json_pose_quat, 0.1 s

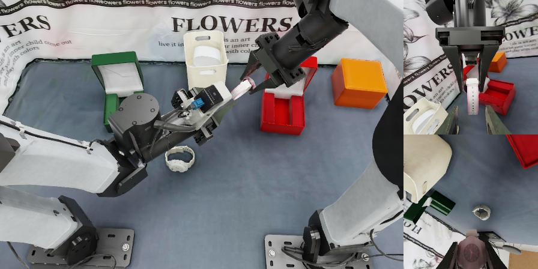R 293 -93 170, -3 56 -83, -73 -58 -37, 32. L 250 -44 177, 62 -78 -3, -73 -57 -38, 33. Camera -84 -15 607, 50 3 -86, 4 -100 -1
{"right": {"position": [0.293, -0.093, 0.170], "rotation": [0.265, -0.880, 0.374, 0.128], "gripper": 0.032}, "left": {"position": [0.250, -0.044, 0.177], "rotation": [0.175, 0.572, -0.430, 0.676], "gripper": 0.033}}

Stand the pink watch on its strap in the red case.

{"right": {"position": [0.297, -0.102, 0.165], "rotation": [0.244, -0.901, 0.350, 0.076], "gripper": 0.027}, "left": {"position": [0.242, -0.026, 0.160], "rotation": [0.163, 0.607, -0.468, 0.621]}}
